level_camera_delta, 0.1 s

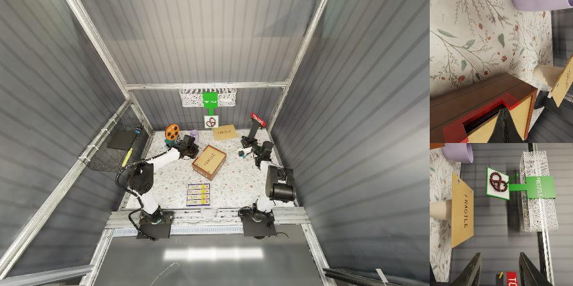R 179 666 565, -64 2 77, 0 -100 3, 44. L -146 779 556, 33 77 54, 43 -63 64, 0. Camera 901, -2 78 63, 100 2 0

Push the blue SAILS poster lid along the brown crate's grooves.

R500500500500500500499 L504515496496501500500
